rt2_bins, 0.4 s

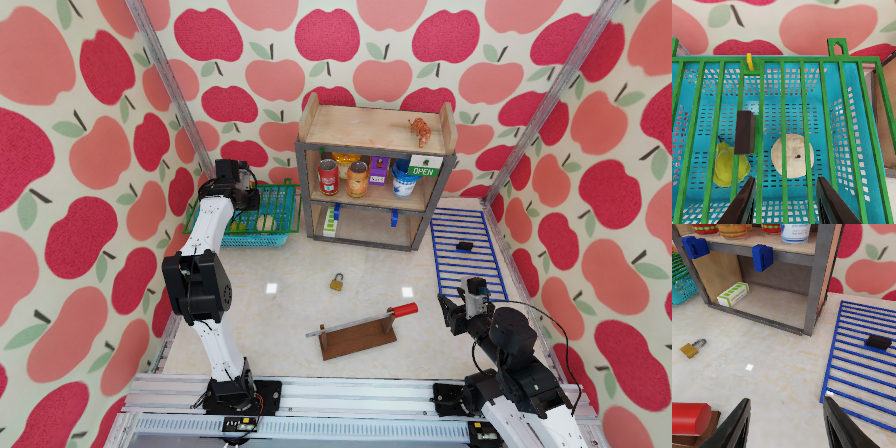R 212 -236 195, 88 28 -37, 30 -95 0, 54. L 530 353 196, 65 -1 -76, -1 -100 1, 42. Camera -94 55 867, 62 1 -78, 2 -100 0

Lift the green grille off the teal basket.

0 128 129 131 129 126 128 105 135 145 123 128 136 131 139
